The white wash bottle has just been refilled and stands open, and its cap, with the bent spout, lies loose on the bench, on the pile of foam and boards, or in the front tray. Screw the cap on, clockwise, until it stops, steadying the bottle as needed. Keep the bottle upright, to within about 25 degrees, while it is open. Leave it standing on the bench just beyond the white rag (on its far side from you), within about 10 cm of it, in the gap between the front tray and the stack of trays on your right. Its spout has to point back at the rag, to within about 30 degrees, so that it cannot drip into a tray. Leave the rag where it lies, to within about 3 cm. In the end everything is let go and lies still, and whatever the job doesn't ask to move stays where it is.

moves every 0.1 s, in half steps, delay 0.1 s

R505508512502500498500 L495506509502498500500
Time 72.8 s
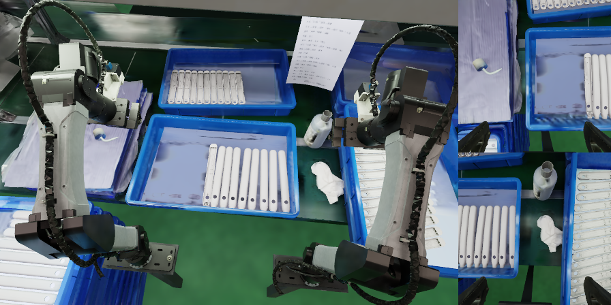C558 R578638343504588546600500491093 L427639361503588546599503489093

R508514523506502495500 L490514519504496500500
R516530545511504491500 L477528538506490501491
R522538564519504486500 L465536553510484501491
R523534572523506484500 L457538560514482501495
R525528578530508481500 L452540565516480501492
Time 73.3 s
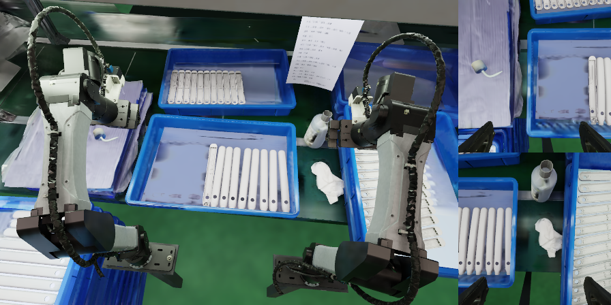C558 R579646348506588547600498491093 L425645364502588547600503492085

R524524584534510481500 L452540565518480502492
R524528586536510479500 L448540567520478502500
R520508566531508483500 L461522552518484502500
R520506566535510485500 L456524550518482502491
R518512571539512484500 L450530551520482502491
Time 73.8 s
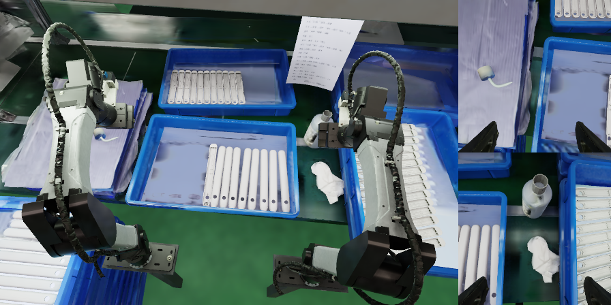C558 R582657360516582556599489488093 L418655373496585552600504503075

R513532573539512482500 L442546551520478502495
R511534575543512482500 L436554548522476502493
R511524579549514484500 L434552548524474504493
R513518577549516486500 L436544544524476504500
R510516571549516488500 L435542538526474504500
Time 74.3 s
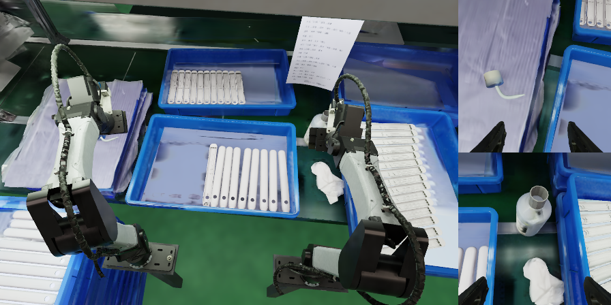C558 R582670368525571566597483482093 L408668377488582557599504516062

R508514568551518487500 L433542532529474505500
R506510562551516487500 L434542526527474506500
R505502554553518491500 L436538520527476506500
R504490548552516493500 L439530518529476505500
R506480542550516494500 L445524513527478506500
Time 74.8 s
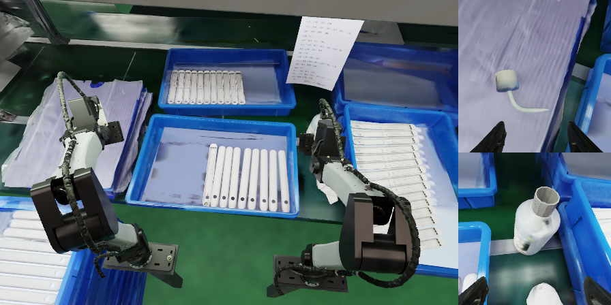C558 R581683376534556576594481472093 L398681378478576561595503530062

R503476536546514496500 L453516512525482506500
R505470528538512497500 L465500517519488506500
R504476520538512499500 L471496513516490505500
R501480516540512500500 L475496510514490505500
R499492512538512501500 L474504504512490503500
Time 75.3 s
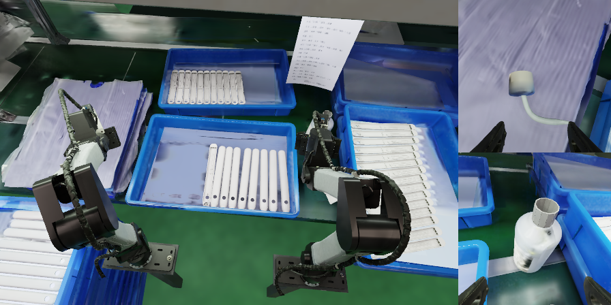C558 R581685380539540583592484464093 L393686379472570566593502538062

R499490510536512501500 L478506502508490501500
R501476508540512502500 L482500504508492501500
R502470504546514502500 L486496505506494501500
R502472500545514504500 L488496503506496501500
R502472498541512504500 L488496503504496502500
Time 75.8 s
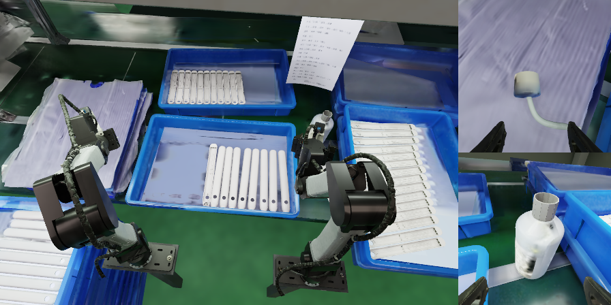C558 R580689380544528585590489458093 L391688378469568567591501540062

R502464496539510505500 L488496501
R504460500532508503500 L490496503
R504466500522506502500 L492498501
R502472502516506503500 L494500503
R502482500512504503500
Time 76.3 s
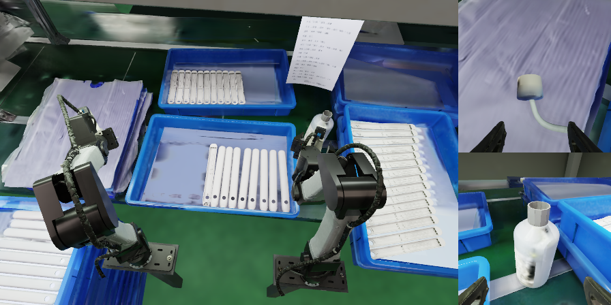C558 R580687379547517587588495453093 L390687379468566568591501542062

R500486500510504503500
R500488500508502501500
R500494500
hold
hold
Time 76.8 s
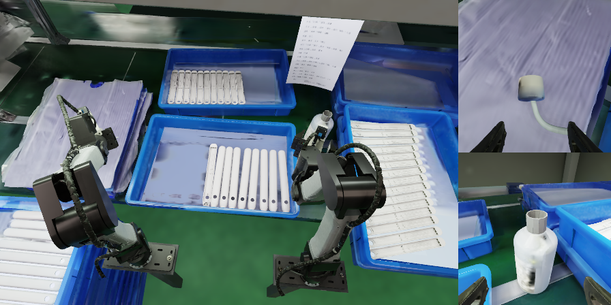C558 R580685379548513587588498452093 L390687379468566568591501542062

hold
hold
hold
R503506506 L496502502
R507510513 L493506507
R517518533 L482518522500498500494
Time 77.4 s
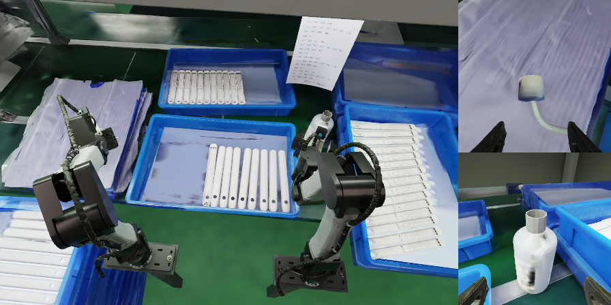C558 R580686379548513587588498452093 L390688379468566567591501542062

R527516554 L475526534500496500494
R534510569 L472526547
R532506567506498499500 L469512553506496503500
R521500550504496500500 L472490549510498505500
R514498545504494500500 L478484542512498505500
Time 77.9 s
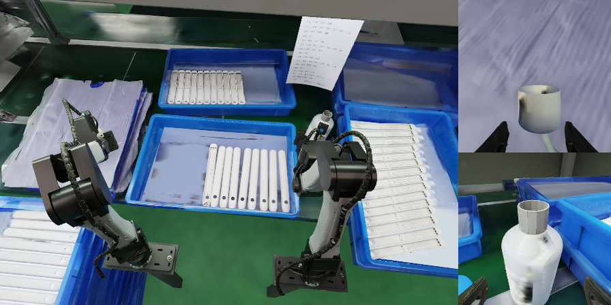C558 R586692388550515585586498450093 L387698383468570563590501544057

R514496541502494500500 L481484534510500505500
R516500541 L485490530508500503500
R513502535 L486490527506500503500
R511506529 L490492523
R510510525 L491492517
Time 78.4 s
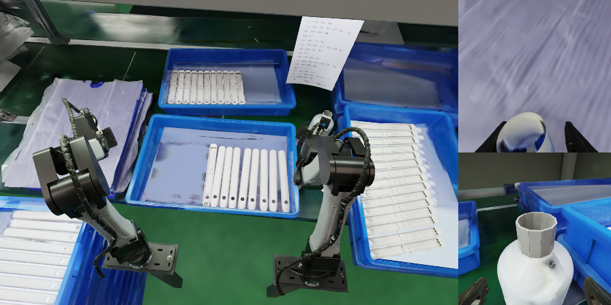C558 R588691394549512586587500450093 L384698387466567566590501544057

R510510525 L493494515
R512508525 L495494512
R510506521 L495494512
R508506519 L495494510
R508506517 L497494510
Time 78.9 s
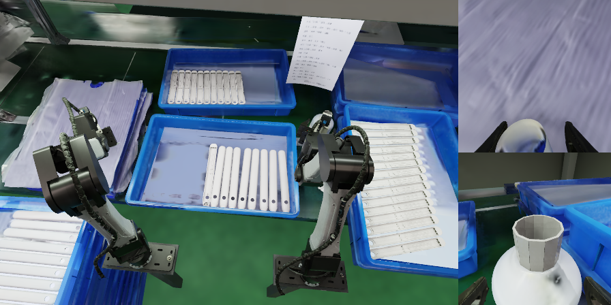C558 R590692397549512586587500451093 L384698388466567566590501545057

R505506516 L497494510
R505504512 L497494510
R505504510 L497496508
R505504510 L498496504
R505504510
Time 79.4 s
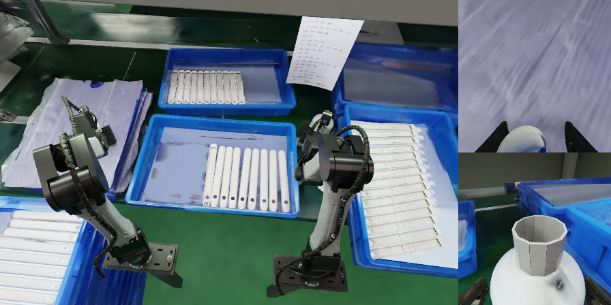C558 R590692398549513586587500451093 L383697389466566567590501545057

R503504508
R501504506
R498502502
hold
hold
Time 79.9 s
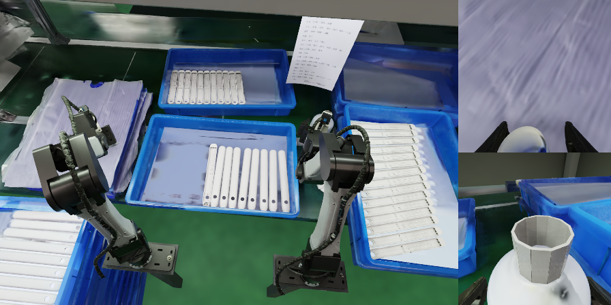C558 R590693399548514587588499452093 L383697389466566567590501545057

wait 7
L500496498504498500500
L499494494508494499500
R502496500 L499490490516488499504
L499488484522484498500
L501486484522486498500
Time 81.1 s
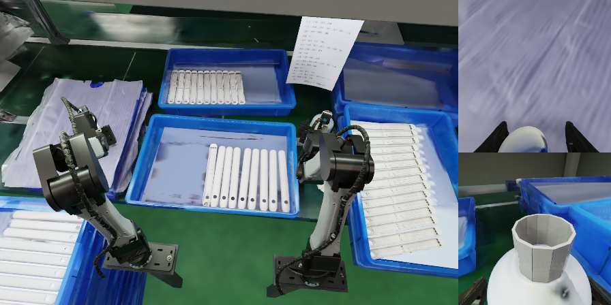C558 R590693399548514587588498452093 L383698389465565567588499547059

R502498500 L499480486526484500500
R502498500 L499480490530480499500
L499480488534476499500
R502498498 L499478490536476499500
L501480490532480499496
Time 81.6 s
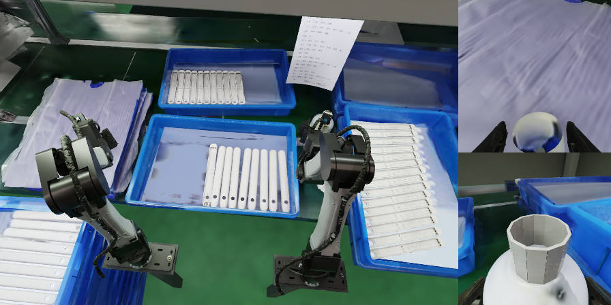C558 R591693399548514587588498452093 L382698385458557571582492556060

L503482494526484500500
L504482498520488500500
L504484500514492501500
L506492497510496501500
L508498495
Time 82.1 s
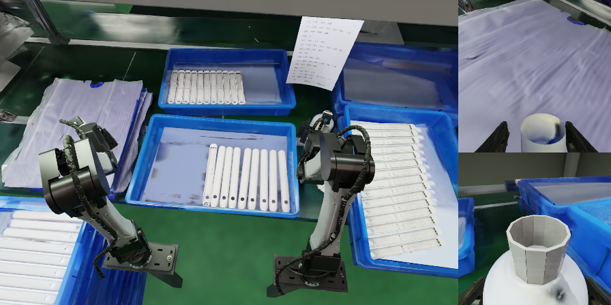C558 R591693399548514587588499452093 L382696385452549573577485562057

L509500493
L508500495
L504496498
L502494500
L502494500
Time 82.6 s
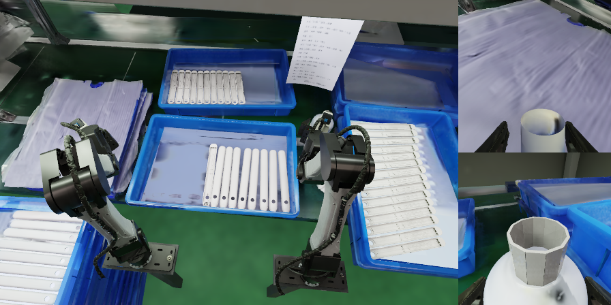C558 R591693399548514587588499452093 L383696384451548573577484562057

hold
hold
hold
hold
hold
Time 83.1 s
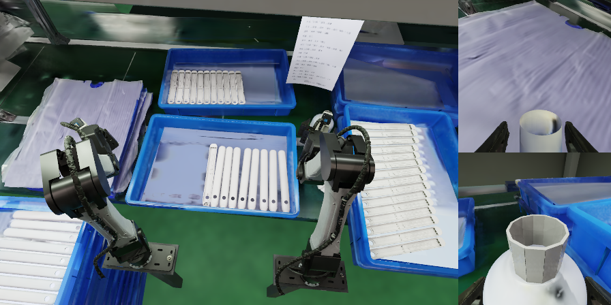C558 R591693398548514587588499452093 L383695384451547574577483562057

hold
R500498500500500500490 L502502502498500500493
R500498500500500500490 L504502504498500500493
R500498502500500500488 L504502504498500500488
R500498500500500500493 L502502502498500498492
L498502500498500498495
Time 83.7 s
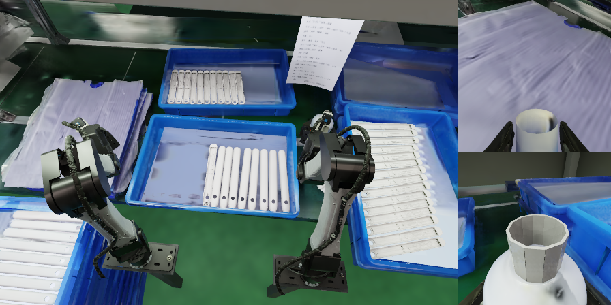C558 R591693398548514587588499452079 L384695385451547574577484561044

hold
hold
hold
R500500500500500500460 L498500502500500500460
R500500500500500500460 L498498502500500500460
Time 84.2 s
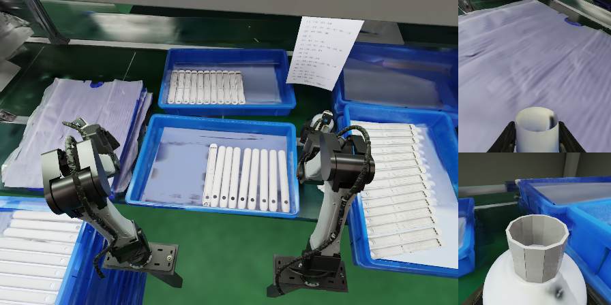C558 R591693398548514587588499452074 L384696384451548573577484562039

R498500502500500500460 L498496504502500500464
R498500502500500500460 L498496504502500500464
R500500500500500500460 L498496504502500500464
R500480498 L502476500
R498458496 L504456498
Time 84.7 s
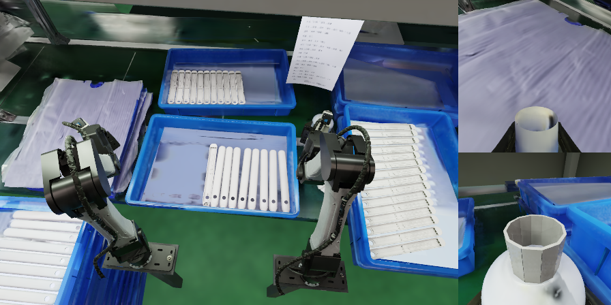C558 R591693398548514587588499452070 L384696384451548573577484562036

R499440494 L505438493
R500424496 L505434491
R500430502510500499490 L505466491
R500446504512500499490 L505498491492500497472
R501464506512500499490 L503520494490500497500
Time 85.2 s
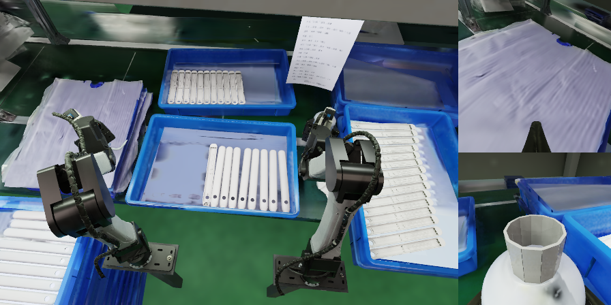C558 R591687397548518586588497452070 L384683384451544575577482561000

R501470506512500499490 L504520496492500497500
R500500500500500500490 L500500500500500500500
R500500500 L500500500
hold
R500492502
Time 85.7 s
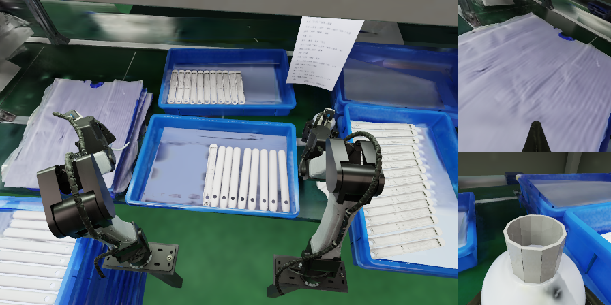C558 R590689396547522586588496453070 L384685383451546574577483562000

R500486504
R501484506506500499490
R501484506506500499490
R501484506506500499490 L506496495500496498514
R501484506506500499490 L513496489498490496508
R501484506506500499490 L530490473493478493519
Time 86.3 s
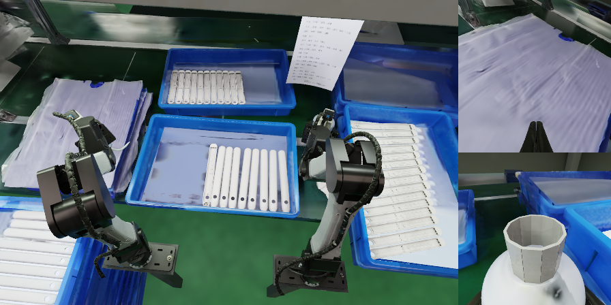C558 R590690396547523585588495453070 L385684383451546574577483562006

R501484506506500499490 L542486456491466491511
R500486504506500499490 L545492444487456487525
R500488504 L535504439485452487517
R500490504 L517514442483456489510
R500492504 L509522443483460491517
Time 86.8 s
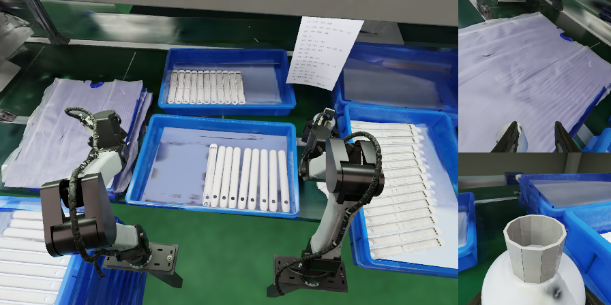C558 R590689396547521586588496453070 L396680379443550565566479573037

R500496502 L507520447485464493517
R500496502 L510514455488468495509
L509508461490474497500
L503506466492476497500
L501506468492480499500
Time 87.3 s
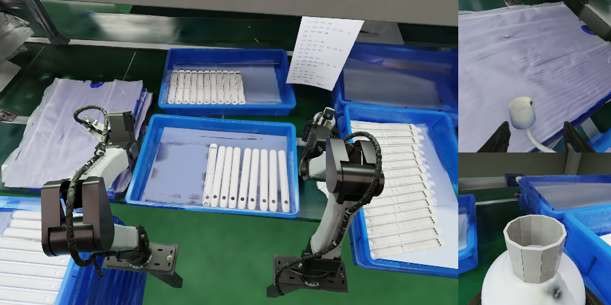C558 R590688396547520586588496453070 L400683373436556553552480583054

L503504472492482499506
L506504473490484501506
L506504473490484501500
L500506476490486501500
L496508478490490503500
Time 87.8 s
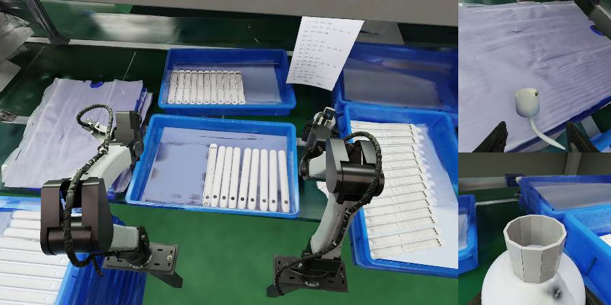C558 R590688396547520586588496453070 L402683370434558548545480587059

L492508483490492503500
L495506486490494503500
L495506486490496505500
L495506488490496505500
L495506490490498505500
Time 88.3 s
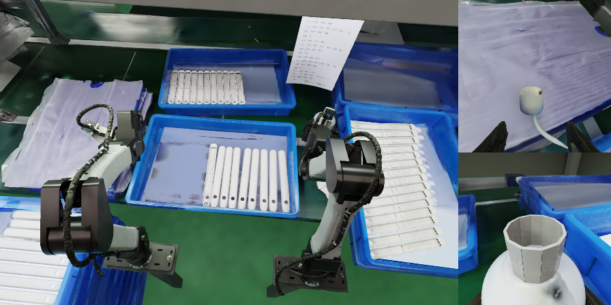C558 R590688396547520586588496453070 L402683369433559545542480589059

L497506494494498503500
L500502496
hold
hold
hold
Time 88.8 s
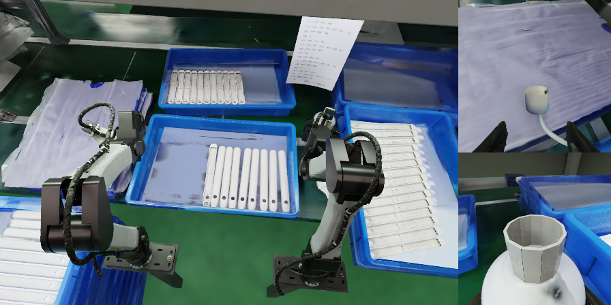C558 R590688396547520586588496453069 L402684367431559542541484590059

hold
L497506506502498502500
L493514511505498506500
L484530520509496509500
L478540524511494513500
L479538516509496511500
L477528516507498509500
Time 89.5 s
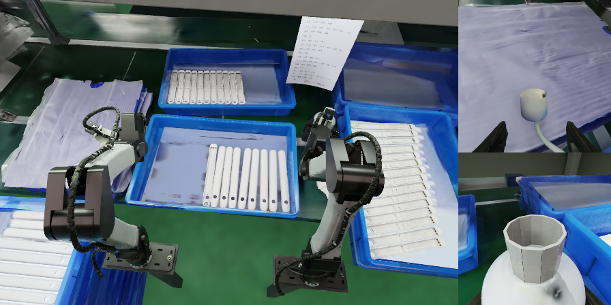C558 R590688396547520586588496453069 L401688370428556542540484590059

L475516516509500507500
L471518515507498505500
L474524506
L478522504
L482520502
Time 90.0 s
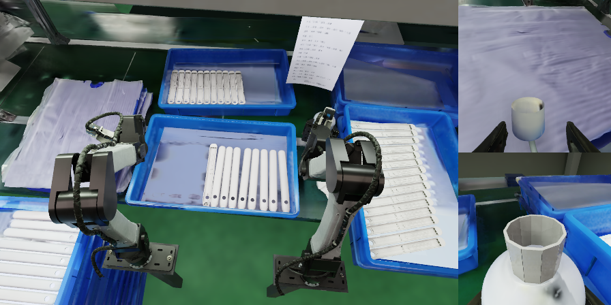C558 R590688396547520586588496453069 L397692374426552543539481590059

L482522500
L484524499
L486524499
L488524499496504498500
L492522497496504498500
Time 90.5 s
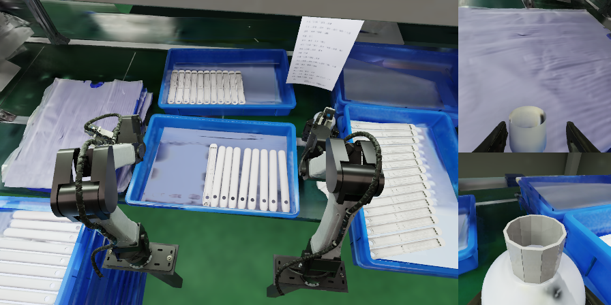C558 R590688396547520586588496453069 L395693375425550543538481590059

L496518496496504498500
L497516494498504498500
L497516494498504498500
L497516494496504498500
L497516494496504498500
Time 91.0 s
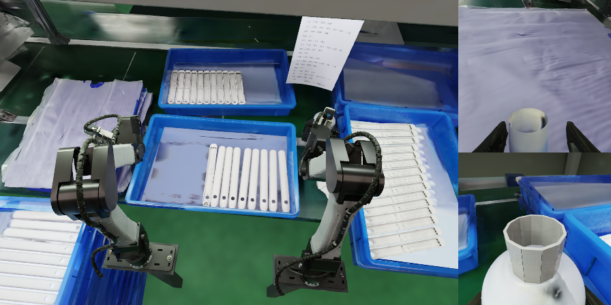C558 R590688396547520586588496453069 L394694375425550543539481590059

L500510498
L500506498
hold
hold
hold
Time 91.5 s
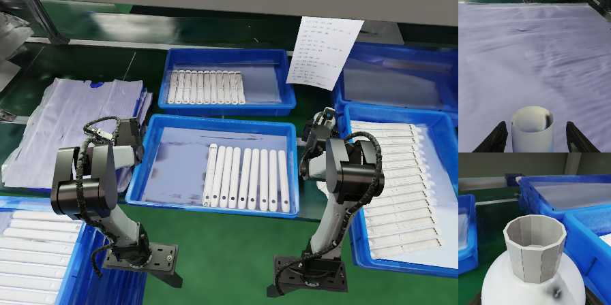C558 R590688396547520586588496453069 L394696375426552543540482590059

hold
L496500496500500500492
L492500497500500500492
L492500497500500500486
L496498500502500500491
L500496502502500500495
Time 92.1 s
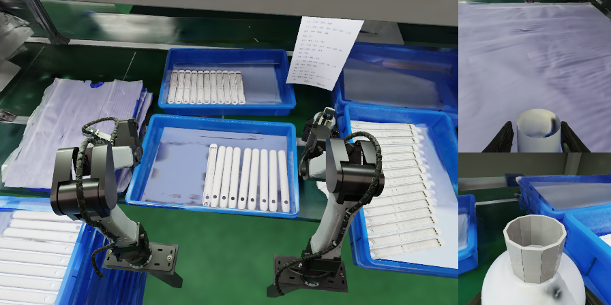C558 R590688396547520586588496453069 L393696374426552543540483590046

L502496502
hold
hold
L500496502500500500460
L502496502500500500460
L502496502500500500464
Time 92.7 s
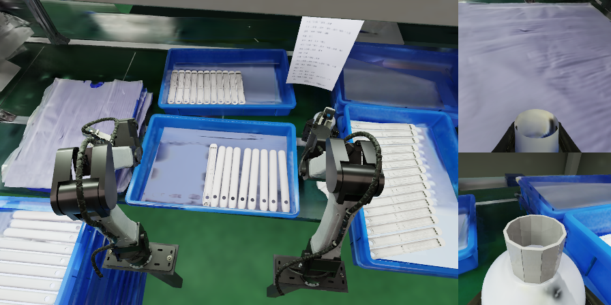C558 R590688396547520586588496453069 L393696374426552543540482590036

L500496502502500500464
L500496502500500500464
L500488502
L500480502
L500458502
L500436502
L500432504
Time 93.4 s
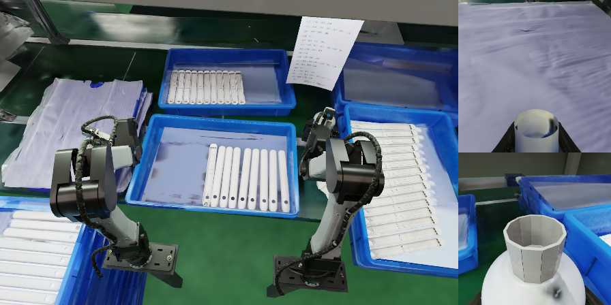C558 R590688396547520586588496453069 L393694374426553542540484590036

L500444504
L502472498
L502490498
L500490500
L500486502
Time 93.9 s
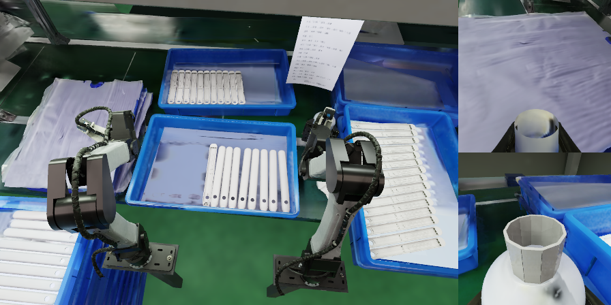C558 R590688396547520586588496453069 L393688374426553542540484590036

L500484504
L501484506
L499484506506500499490
L498488504
L500492502
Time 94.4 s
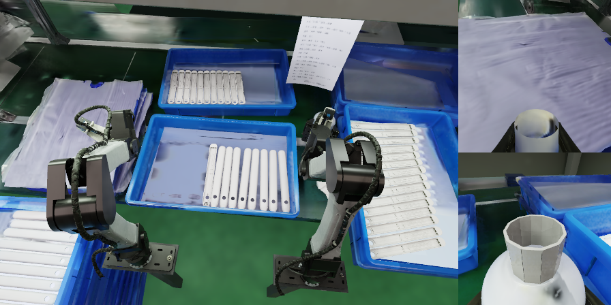C558 R590688396547520586588496453069 L393686374426552543540483590036

hold
hold
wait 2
R495474492500492500490 L519490512499508492490
R491448485502484498490 L536476525497514486490
R481430472502474498490 L557466535496522476490
